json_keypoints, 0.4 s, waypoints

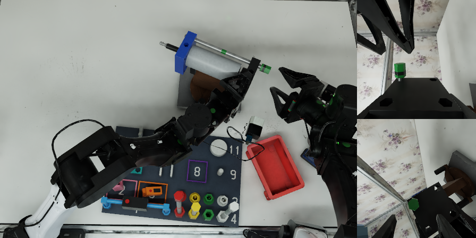R 367 -267 190, 80 51 -32, -47 20 -86, 52. L 374 -188 155, 71 -70 0, 1 1 -100, 79. Camera -23 -23 990, 34 0 -94, 1 -100 1
{"right": {"points": [271.3, -327.5, 228.8, 384.2, -273.9, 220.8, 350.2, -259.5, 159.2]}, "left": {"points": [288.4, -103.0, 154.7, 374.1, -187.2, 105.4, 373.2, -187.8, 204.4]}}

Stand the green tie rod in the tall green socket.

{"right": {"points": [273.0, -325.1, 230.9, 385.1, -269.2, 226.7, 352.3, -254.9, 163.8]}, "left": {"points": [288.4, -103.1, 154.7, 373.9, -187.4, 126.1, 373.4, -187.7, 183.9]}}
